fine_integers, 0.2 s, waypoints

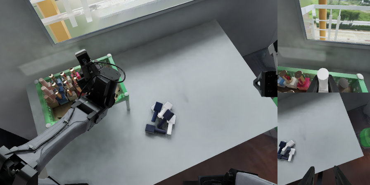R 283 -355 321, 48 2 -88, 0 -100 -2, 35. L 419 191 233, 87 43 -26, 45 -89 2, 17. Camera 31 23 878, 39 -2 -92, -5 -100 0
28259,-35542,32101,-30267,20,-7738,3531,41863,19111,23335,-22367,-5474,-17278,1691

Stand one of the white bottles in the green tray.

28245,-35544,32041,-30333,117,-7792,3600,41912,19702,20972,-22176,-5485,-16930,120
